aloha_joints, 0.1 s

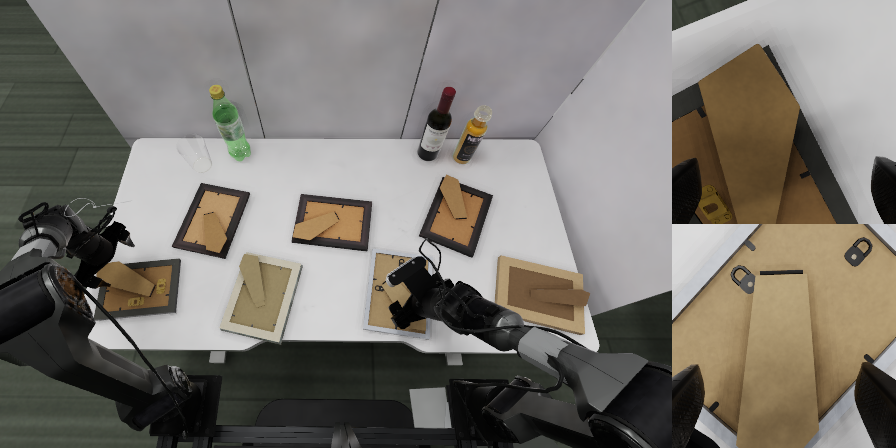R joints 38 83 -28 -7 24 9, 207 -156 67, 28 20 -94, 58 -81 0, 81. L joints 35 103 -62 0 48 -35, 272 509 74, 5 6 -100, 95 -30 3, 91. Camera 3 -5 848, 44 2 -90, 3 -100 -1
[0.608, 1.801, -1.088, 0.001, 0.831, -0.610, 0.93, 0.670, 1.444, -0.497, -0.123, 0.413, 0.159, 0.83]

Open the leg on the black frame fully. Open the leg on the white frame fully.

[0.624, 1.813, -1.064, 0.032, 0.812, -0.640, 0.94, 0.676, 1.448, -0.490, -0.134, 0.419, 0.171, 0.84]
